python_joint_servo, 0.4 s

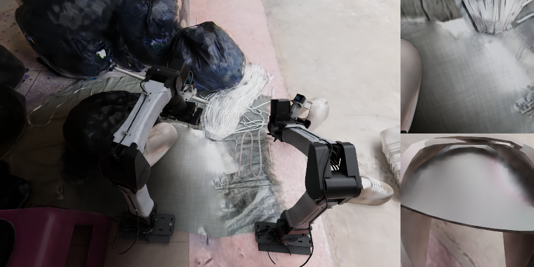R joints 7 99 58 -5 52 19, 422 -330 137, 52 -73 -44, -67 -67 32, 77. L joints -15 99 103 -83 10 2, 331 131 217, 14 -21 -97, -32 -93 16, 94. Camera -110 49 844, 53 3 -85, 8 -100 1
right.servo_j([0.129, 1.733, 1.016, -0.095, 0.912, 0.324])
right.gripper.move(0.077)
left.servo_j([-0.259, 1.732, 1.805, -1.449, 0.177, 0.036])
left.gripper.move(0.094)

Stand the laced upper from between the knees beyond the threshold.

right.servo_j([-0.016, 1.949, 1.297, -0.373, 1.028, 0.472])
right.gripper.move(0.050)
left.servo_j([-0.104, 1.625, 1.651, -1.481, 0.108, 0.393])
